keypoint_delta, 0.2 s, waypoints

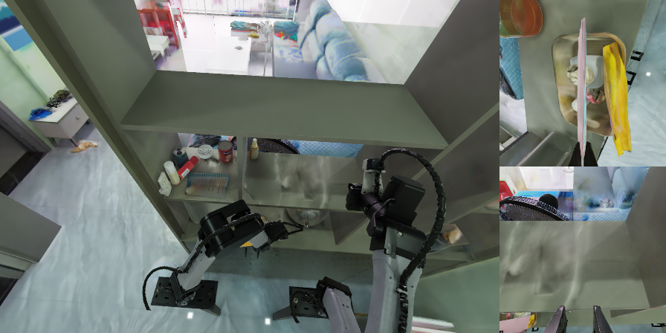R 334 514 334, 9 53 84, 100 -3 -9, 23. L 70 916 333, 0 88 48, 9 48 -87, 3. Camera 1127, 2 79 62, 100 -3 0

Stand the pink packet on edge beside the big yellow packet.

R500500500495500500504499500 L494516506488504487488511480
